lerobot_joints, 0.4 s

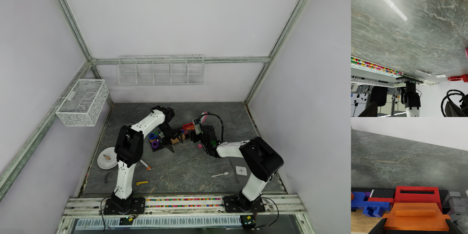R joints 32 102 43 34 6 3, 412 -76 103, 82 38 -43, 42 -91 0, 65. L joints -29 121 103 -82 38 -75, 276 35 132, -42 -48 -77, 77 -64 -2, 78. Camera -114 58 871, 64 -2 -77, -2 -100 1
{"right_j1.pos": 32.0, "right_j2.pos": 101.8, "right_j3.pos": 42.9, "right_j4.pos": 34.1, "right_j5.pos": 5.9, "right_j6.pos": 2.9, "right_grip.pos": 70, "left_j1.pos": -28.8, "left_j2.pos": 120.8, "left_j3.pos": 102.7, "left_j4.pos": -81.6, "left_j5.pos": 37.8, "left_j6.pos": -75.3, "left_grip.pos": 84}

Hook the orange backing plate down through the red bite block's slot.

{"right_j1.pos": 31.8, "right_j2.pos": 106.5, "right_j3.pos": 46.7, "right_j4.pos": 38.5, "right_j5.pos": 6.9, "right_j6.pos": 3.5, "right_grip.pos": 59, "left_j1.pos": -28.8, "left_j2.pos": 120.8, "left_j3.pos": 102.7, "left_j4.pos": -81.6, "left_j5.pos": 37.8, "left_j6.pos": -75.3, "left_grip.pos": 84}
